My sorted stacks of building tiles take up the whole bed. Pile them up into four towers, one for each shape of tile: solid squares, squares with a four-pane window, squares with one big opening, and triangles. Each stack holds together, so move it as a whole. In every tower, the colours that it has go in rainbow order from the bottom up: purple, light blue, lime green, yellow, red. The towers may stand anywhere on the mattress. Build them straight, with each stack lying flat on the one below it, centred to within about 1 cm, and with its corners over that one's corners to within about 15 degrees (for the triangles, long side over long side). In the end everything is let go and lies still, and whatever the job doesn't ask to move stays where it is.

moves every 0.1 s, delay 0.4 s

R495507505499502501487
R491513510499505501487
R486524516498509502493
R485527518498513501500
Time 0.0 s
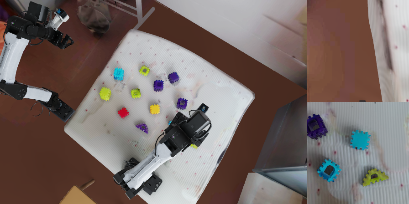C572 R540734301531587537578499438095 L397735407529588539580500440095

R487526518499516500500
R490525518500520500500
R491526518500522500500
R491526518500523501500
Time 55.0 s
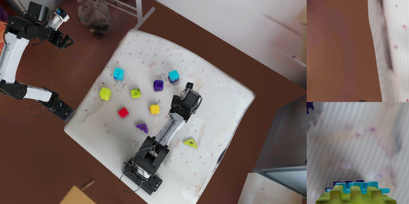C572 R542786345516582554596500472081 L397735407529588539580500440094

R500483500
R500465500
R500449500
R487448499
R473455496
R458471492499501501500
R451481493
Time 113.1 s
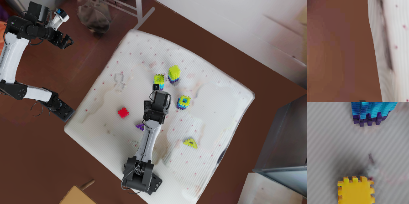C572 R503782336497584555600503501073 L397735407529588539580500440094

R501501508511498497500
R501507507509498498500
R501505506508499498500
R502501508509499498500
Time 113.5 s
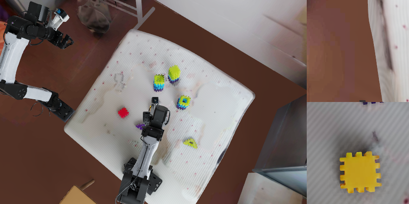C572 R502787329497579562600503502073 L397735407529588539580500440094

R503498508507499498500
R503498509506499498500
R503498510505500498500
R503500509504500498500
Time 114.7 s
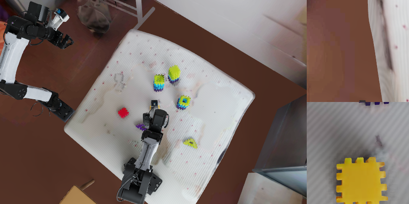C572 R502795331497574567600501503073 L397735407529588539580500440094

R501494504
R501495504
R502495503
R501495503
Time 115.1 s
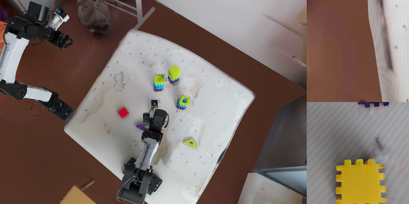C572 R502795331497574567600501503073 L397735407529588539580500440094

R501495503
R501495503
R501495503
R501495503
R501495503
R501495503
R501495503
R501495503
R501495503
R502495503
R502495503
R501495503
R500495503
R501495503
R501495502
R501499509
R500502516
R500509525
R500509531503500498500
R503509532505501497500
R506509530508501497500
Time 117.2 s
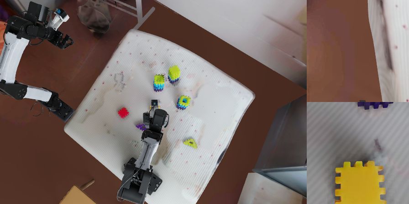C572 R502796332497574567600502503073 L397735407529588539580500440094

R507508524508502497500
R506508518508501497500
R504506512506501497500
R503506508505501498500
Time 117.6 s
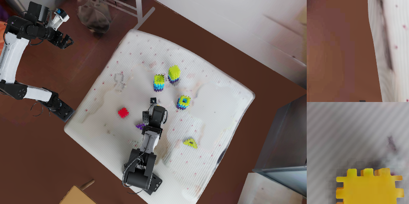C572 R500805336495577564600503505073 L397735407529588539580500440094

R503501507504501498460
R502499505503501498460
R501499502501501499478
R501499502501501499482
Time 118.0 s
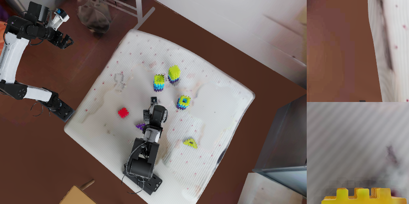C572 R501810340496574567600501504073 L397735407529588539580500440094

R501499502501501499482
R501499502501501499482
R501489502
R501479502
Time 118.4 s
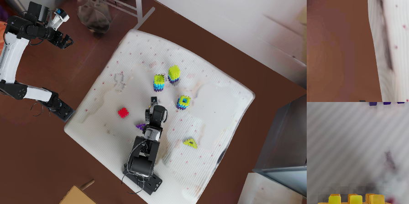C572 R502810340496573568600501504051 L397735407529588539580500440094

R501457502501499499490
R501436504502498499490
R502419507503495499490
R500418503501492499490
R502426498497489500490
R504433495494488501490
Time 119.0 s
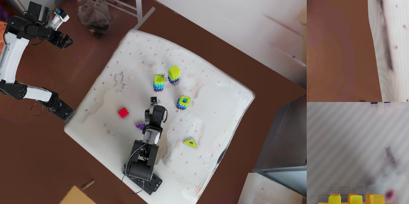C572 R501802340496573568600501504051 L397735407529588539580500440094

R514442504493486501490
R522447513494484501490
R526468518494485501490
R524483517495485502490
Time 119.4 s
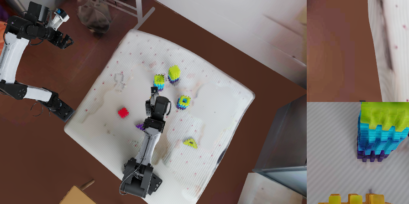C572 R503778345493569572599499511051 L397735407529588539580500440094

R520490515496486502490
R512490511498488502490
R515484515500489501490
R517481517500489501490
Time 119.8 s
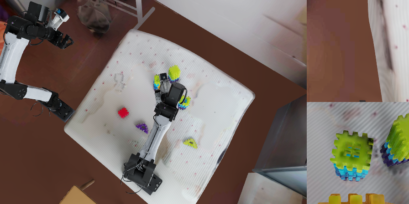C572 R515761353486571569598499522051 L397735407529588539580500440094

R524479523501489501490
R519484516501491501490
R515493515499491502490
R513498518499491502490
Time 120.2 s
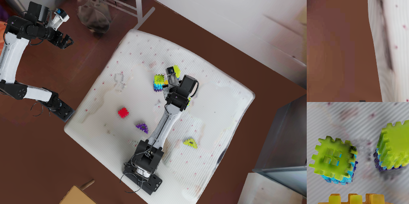C572 R522759360479573565595500531051 L397735407529588539580500440094

R515498524500491502490
R509508519499492502490
R501513512499493503490
R495514507499494503490
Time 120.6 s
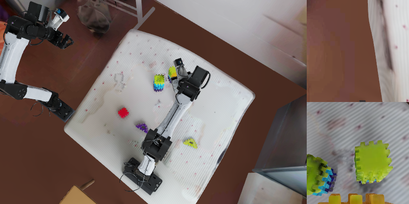C572 R531756369475572564593499537051 L397735407529588539580500440094

R494510508500495502490
R495505509501496502490
R496502510502496501490
R495499510503496501490
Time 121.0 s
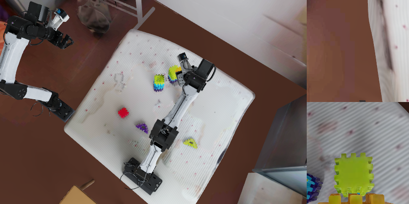C572 R534762375472573562591500542051 L397735407529588539580500440094

R493499509503496501490
R492499509503497501490
R492500509503497500490
R493502508503497501490
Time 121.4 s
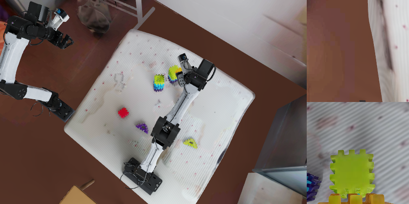C572 R535766376470574560591502542051 L397735407529588539580500440094

R493503506502497501490
R494503503
R494502502
R494502502500498502490
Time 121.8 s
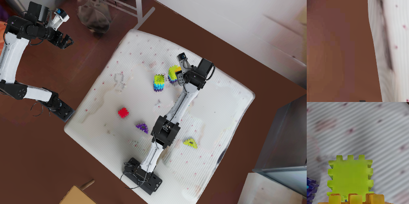C572 R534766378470573561590500544051 L397735407529588539580500440094

R494502502500498502490
R494501501500498502490
R494502501500498502490
R494502501500498502490
